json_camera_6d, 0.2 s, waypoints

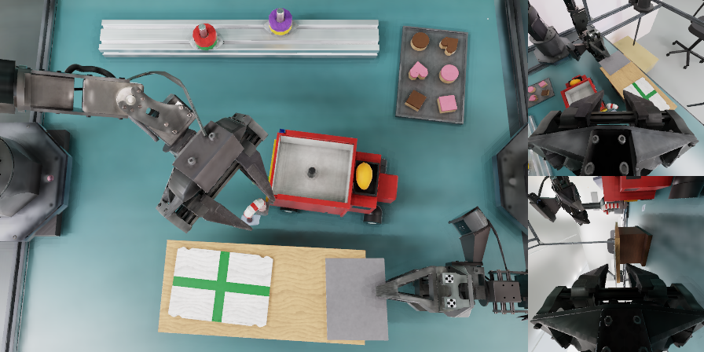R 166 162 674, -100 0 4, 4 24 97, 38. L -9 43 597, 66 62 43, -62 77 -15, 41. Camera 796, -4 -23 -97
{"right": {"position": [0.166, 0.162, 0.674], "rotation": [0.009, -0.971, 0.238, 0.035, 0.238, 0.971], "gripper": 0.038}, "left": {"position": [-0.009, 0.043, 0.597], "rotation": [0.425, 0.170, -0.889, -0.622, 0.769, -0.150], "gripper": 0.041}}

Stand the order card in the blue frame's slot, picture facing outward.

{"right": {"position": [0.164, 0.161, 0.668], "rotation": [0.017, -0.969, 0.245, 0.020, 0.245, 0.969], "gripper": 0.000}, "left": {"position": [-0.009, 0.043, 0.598], "rotation": [0.425, 0.171, -0.889, -0.622, 0.768, -0.150], "gripper": 0.040}}
